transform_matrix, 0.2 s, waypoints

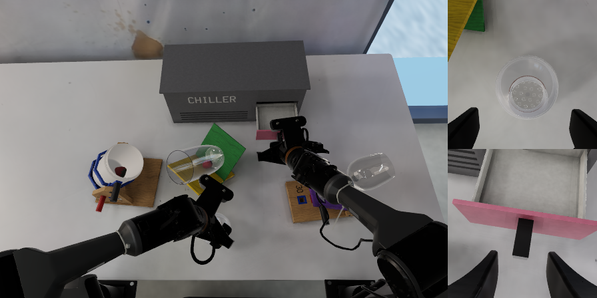R 382 -145 109, 63 10 -77, 15 -99 -1, 39. L 171 50 117, 18 -12 -98, -60 -80 -1, 76. Camera 6 -18 852, 44 4 -90, 1 -100 -4
right matrix: 0.760 0.147 0.633 0.382 0.109 -0.989 0.098 -0.145 0.640 -0.006 -0.768 0.109; gripper: 0.039
left matrix: 0.783 -0.597 0.176 0.171 -0.585 -0.802 -0.120 0.050 0.213 -0.009 -0.977 0.117; gripper: 0.076

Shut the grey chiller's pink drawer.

right matrix: 0.760 0.149 0.633 0.387 0.109 -0.989 0.102 -0.144 0.641 -0.008 -0.768 0.104; gripper: 0.040
left matrix: 0.783 -0.596 0.176 0.171 -0.584 -0.803 -0.119 0.049 0.212 -0.010 -0.977 0.107
